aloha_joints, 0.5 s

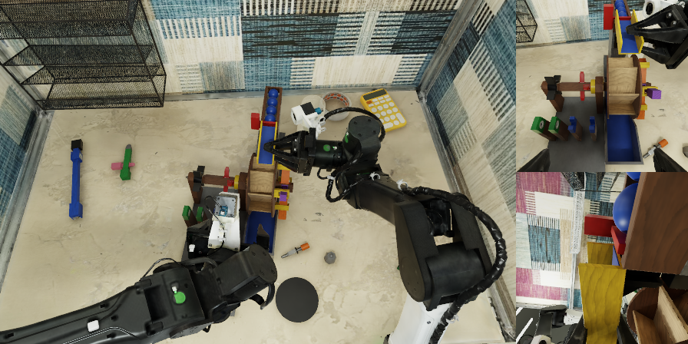R joints 8 111 61 52 -74 84, 415 -86 211, 15 99 0, 10 -2 -99, 21. L joints -69 88 68 -33 -46 -43, 251 -6 204, 81 -14 -56, -17 -98 0, 94. Camera 19 -46 827, 49 -2 -87, -5 -100 -1
[-1.210, 1.538, 1.195, -0.573, -0.804, -0.746, 1.00, 0.136, 1.946, 1.066, 0.904, -1.294, 1.475, 0.22]

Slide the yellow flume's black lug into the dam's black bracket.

[-1.210, 1.538, 1.195, -0.573, -0.804, -0.746, 1.00, 0.138, 1.941, 1.052, 0.889, -1.276, 1.469, 0.00]
